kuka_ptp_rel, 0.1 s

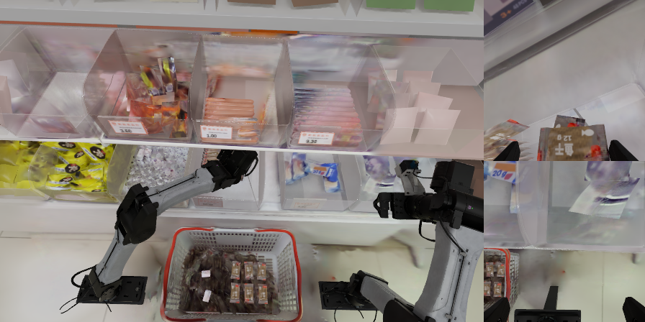R joints -20 64 90 -90 -9 -20, 200 -445 183, 45 0 -89, 2 -100 1, 95. L joints -51 130 112 -24 -40 -5, 459 4 51, 86 -4 -51, -26 -89 -37, 75. Camera -104 -8 838, 55 -1 -83, 2 -100 2

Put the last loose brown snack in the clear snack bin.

L: PTP_REL {A1 -0.04, A2 0.07, A3 -0.24, A4 2.61, A5 -0.13, A6 -0.02}
L: GRIP(74.5)
